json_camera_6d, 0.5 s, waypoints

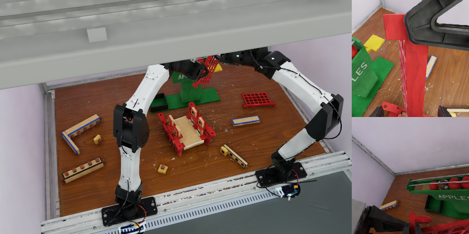R 140 -241 1251, -73 -25 64, 65 2 76, 5. L 95 -180 1276, 65 3 76, 65 50 -57, 52. Camera 1164, 1 -67 -74
{"right": {"position": [0.140, -0.241, 1.251], "rotation": [0.202, -0.967, -0.152, 0.655, 0.018, 0.755], "gripper": 0.005}, "left": {"position": [0.095, -0.180, 1.276], "rotation": [0.394, -0.866, -0.307, 0.650, 0.499, -0.573], "gripper": 0.052}}

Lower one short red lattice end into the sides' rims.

{"right": {"position": [0.140, -0.241, 1.252], "rotation": [0.206, -0.967, -0.152, 0.655, 0.021, 0.756], "gripper": 0.000}, "left": {"position": [0.102, -0.182, 1.277], "rotation": [0.396, -0.860, -0.321, 0.646, 0.509, -0.568], "gripper": 0.053}}
